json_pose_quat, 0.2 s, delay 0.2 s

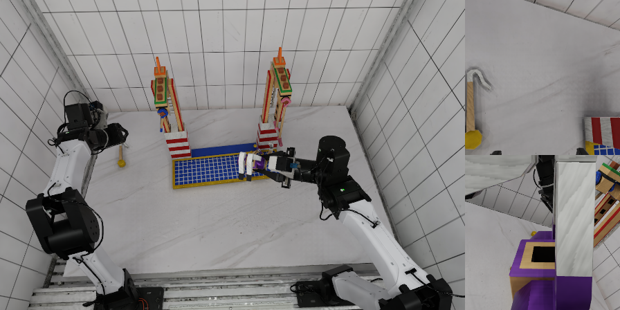R 275 -85 322, 29 94 -15, 86 -20 47, 31. L 495 366 183, 66 -19 -73, 9 -94 32, 45. Camera -99 -2 933, 55 -2 -83, -4 -100 0
{"right": {"position": [0.275, -0.085, 0.322], "rotation": [0.247, -0.481, -0.585, -0.605], "gripper": 0.031}, "left": {"position": [0.495, 0.366, 0.183], "rotation": [0.138, 0.925, 0.101, 0.341], "gripper": 0.045}}

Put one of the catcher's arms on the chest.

{"right": {"position": [0.290, -0.093, 0.319], "rotation": [0.096, -0.372, -0.636, -0.670], "gripper": 0.000}, "left": {"position": [0.489, 0.394, 0.140], "rotation": [0.065, 0.954, 0.220, 0.194], "gripper": 0.051}}
